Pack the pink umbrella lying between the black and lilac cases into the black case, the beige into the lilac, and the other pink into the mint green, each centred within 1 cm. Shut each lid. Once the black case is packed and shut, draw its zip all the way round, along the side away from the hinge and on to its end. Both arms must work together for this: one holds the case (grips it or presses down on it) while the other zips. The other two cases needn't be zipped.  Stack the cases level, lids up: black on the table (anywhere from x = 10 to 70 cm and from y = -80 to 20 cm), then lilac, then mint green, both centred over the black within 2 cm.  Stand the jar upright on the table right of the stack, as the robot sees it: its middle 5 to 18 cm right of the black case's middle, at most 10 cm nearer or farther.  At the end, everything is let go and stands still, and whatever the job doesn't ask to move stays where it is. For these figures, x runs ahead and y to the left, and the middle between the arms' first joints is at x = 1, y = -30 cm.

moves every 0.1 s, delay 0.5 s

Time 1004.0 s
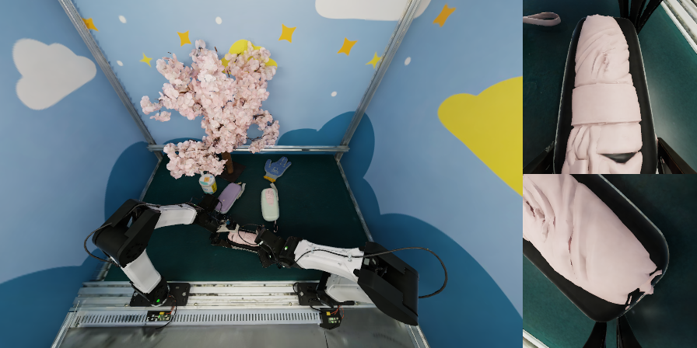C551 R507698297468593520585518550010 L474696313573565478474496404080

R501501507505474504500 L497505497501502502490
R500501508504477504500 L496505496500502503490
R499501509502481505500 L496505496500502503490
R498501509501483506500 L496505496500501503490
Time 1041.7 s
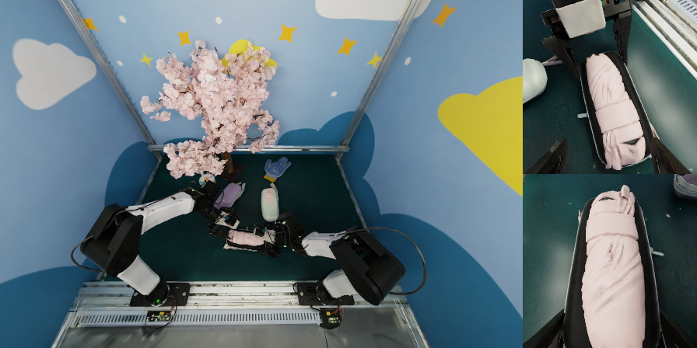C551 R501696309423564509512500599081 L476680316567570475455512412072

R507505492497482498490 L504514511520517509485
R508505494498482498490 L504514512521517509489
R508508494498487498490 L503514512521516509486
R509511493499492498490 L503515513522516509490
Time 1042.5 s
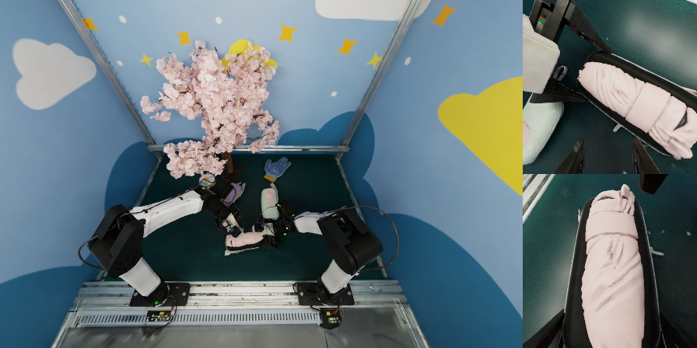C551 R500696312424563486482500598081 L482680319554583484427538444038

R508510495499499496490 L498518507504500503500
R508510495499499496490 L498519505503500503500
R508510495499499496490 L496521503502500504500
R508511495498499496490 L495520501501500505500
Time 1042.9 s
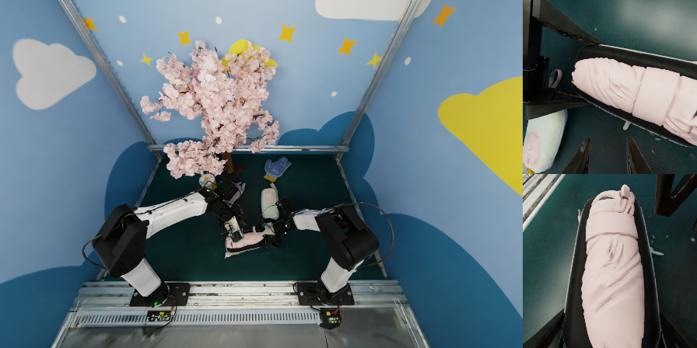C551 R500696312423562483477499597081 L484682321549586489419541459031

R508511495498499496490 L495518501501499505500
R508510495498499496490 L495516500501499504500
R508510495498500495490 L495515500501499504500
R508510495498500495490 L494514500500499504500
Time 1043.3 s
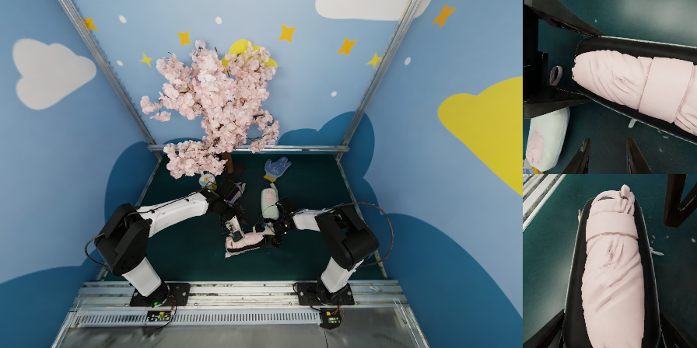C551 R500696312423562483477499597081 L484684323550586492419543461031

R508510495498500495490 L495513500500499504500
R508510495498500495490 L495512500500499504500
R508511495498500495490 L496509500500500503500
R508511495498500495490 L498504500
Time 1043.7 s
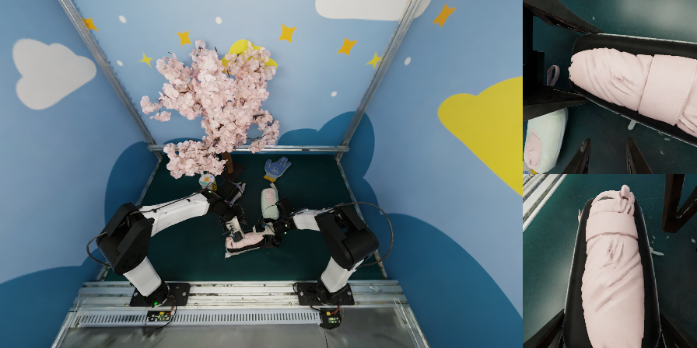C551 R500696312423561482477499597081 L485685323550586492418543462031

R508510495498500495490
R508510495499500495490
R506511497498500495490
R503510499498500495490
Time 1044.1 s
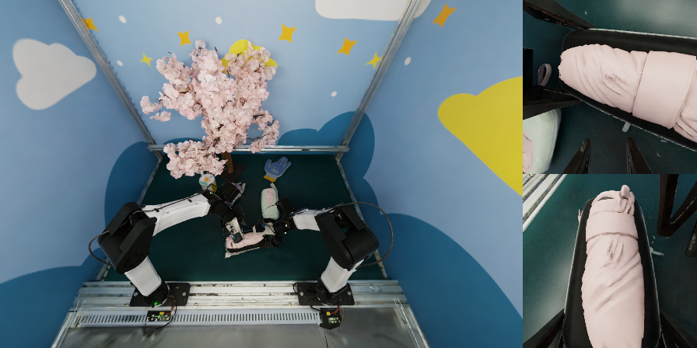C551 R500696312423561482477499597081 L483688323547588493417541461031

R502511500498501495490
R503511501499501495490
R504510500499501496490
R504511500499501496490
R504511500499501496490
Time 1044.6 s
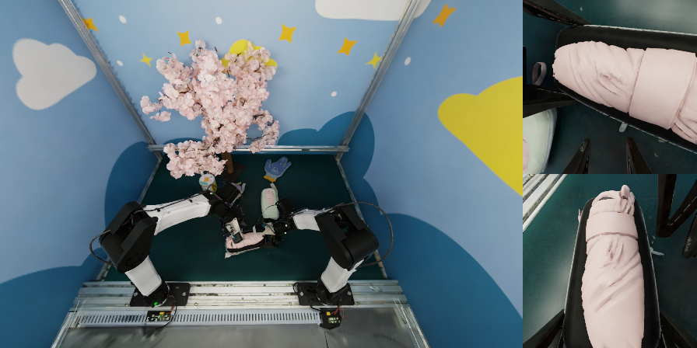C551 R500696312423561482477499597081 L483688323546588493417540461031

R504511500499501496490
R504510500500500496490
R504510500500500496490
R504511500499500496490
R504511500499501495490 L501503500499500501500
R504510500500501495490 L501506501498499501500
R504510500500501495490 L501508502497499502500
R504511500500500496490 L501508503497499502500
R504510500500500496490 L503505504497499501500
R504510500500501495490 L504503505
R504510500500501495490 L504502504498500500500
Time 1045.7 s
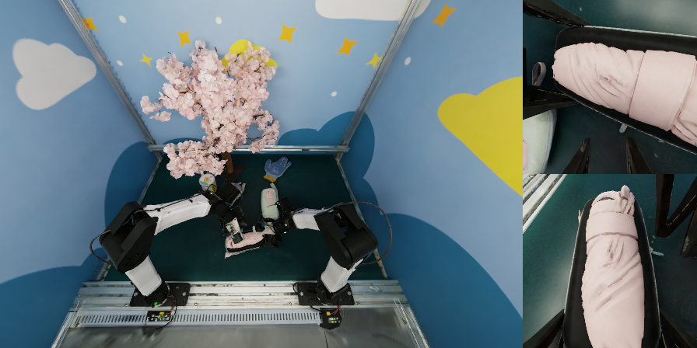C551 R500696312423561482477500597081 L483689323546588493417540461031

R504510500500501495490 L505502502
R504511500500500496490 L505501502498500500500
R504510500500500496490 L506501501
R504510500500500496490 L506502501499501500500
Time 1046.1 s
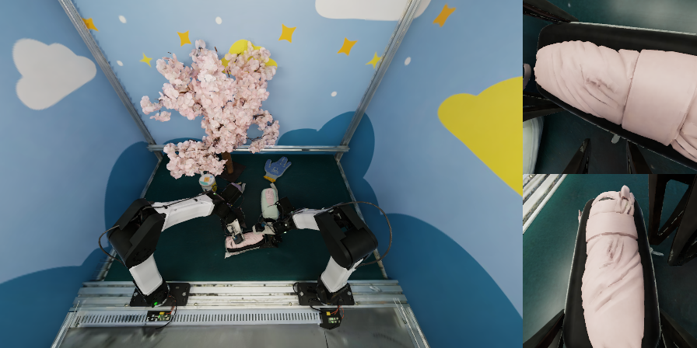C551 R500696312423561482477500597081 L483693322543589489416536460031

R504511500500500495490 L506502500
R504510500500501495490 L506503500498501500500
R504510500500501495490 L506504499
R504510500500500496490 L506502498
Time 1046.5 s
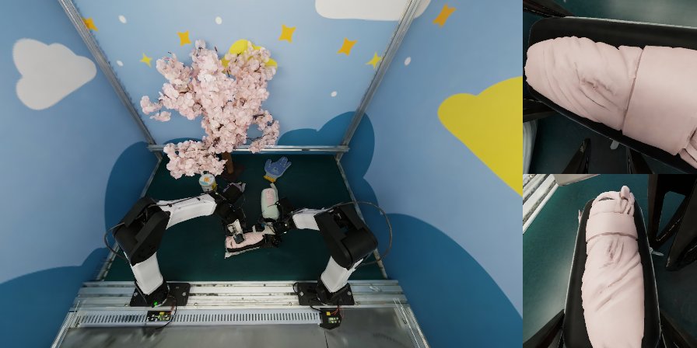C551 R500696312423561482477500597081 L483695323542590488415534460031

R504510500500500496490 L504500498
R504510500500500496490 L504499497
R504510500500500495490 L504499497
R504510500500500495490 L504499497
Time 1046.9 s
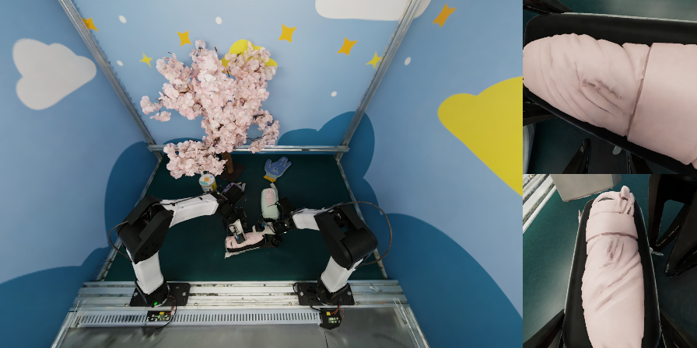C551 R500696312423561482477500597081 L484696323542590487415534460031

R504510500500501496490 L504499497
R504510500500501496490 L504499498
R504510500500500496490 L503499497
R504510500500500496490 L502499497
R504510500500500496490 L501499497
R504510500500500496490 L501499497
R504510500500500496490 L501499497
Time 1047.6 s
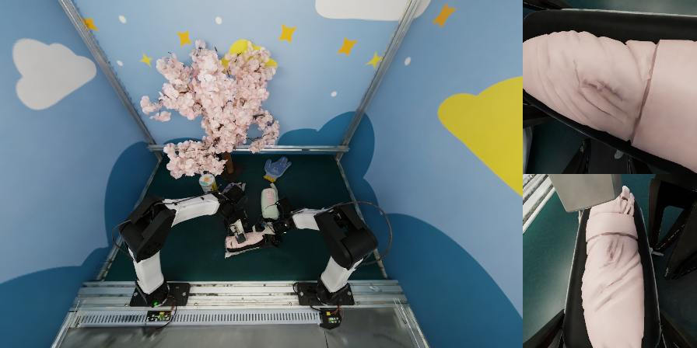C551 R500696312423562482477500597081 L485697323541590487415533460031

R504510500500501496490 L501499497
R504510500500501496490 L501499498
R504510500500500496490 L500499497
R504510500500500496490 L500499497
R504510500500501496490 L500500497
R504510500500501495490 L500500498
R504510500500501495490 L500500498
R504510500500500496490 L500500498
R504510500500500496490 L500500498
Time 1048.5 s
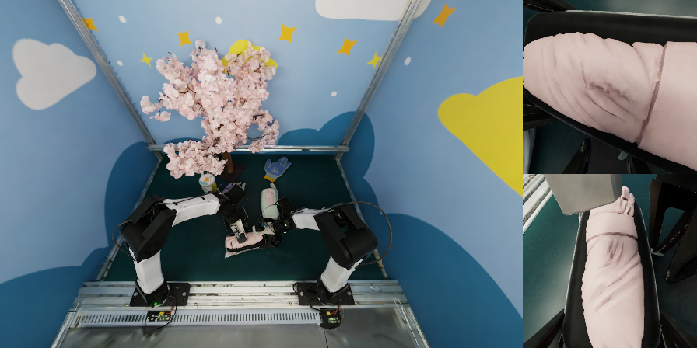C551 R500696312423561482477500597081 L485697323542590487415534460031

R504510500500501496490 L500500498
R504510500500501496490 L500500498
R504510500500501496490 L500500498
R504510500500500496490 L500500498
R504510500500500496490 L500500498499500500495
R504510500500501496490 L500500498499500500495
R504510500500501495490 L500500498499500500495
R504510500500501495490 L500500499499500500495
R504510500500501496490 L500500499499500500495
R504510500500501496490 L500500499499500500495
R504510500500501495490 L500500499500500500495
R504510500500501495490 L501500500500500500495
R504510500500501495490 L501500500500500500495
